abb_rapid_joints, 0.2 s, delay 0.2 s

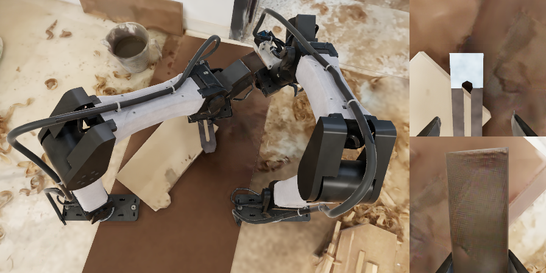R joints -3 89 62 -44 -11 -30, 339 -216 101, 33 18 -93, 48 -88 0, 46. L joints -54 107 78 -51 -12 -62, 256 -57 80, 29 -2 -96, 16 -99 7, 68. Camera -48 -40 780, 31 -1 -95, 0 -100 1
T_ROB_R: MoveAbsJ [-3.1,89.4,61.6,-43.8,-10.8,-29.8], vmax, fine, tool0;
T_ROB_R: g_MoveTo 46.1;
T_ROB_L: MoveAbsJ [-53.6,106.5,78.3,-51.3,-12.4,-62.0], vmax, fine, tool0;
T_ROB_L: g_MoveTo 67.8;

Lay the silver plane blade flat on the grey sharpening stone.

T_ROB_R: MoveAbsJ [-2.8,90.0,59.2,-42.5,-10.7,-30.5], vmax, fine, tool0;
T_ROB_R: g_MoveTo 0.0;
T_ROB_L: MoveAbsJ [-54.2,109.6,75.9,-49.8,-14.7,-62.9], vmax, fine, tool0;
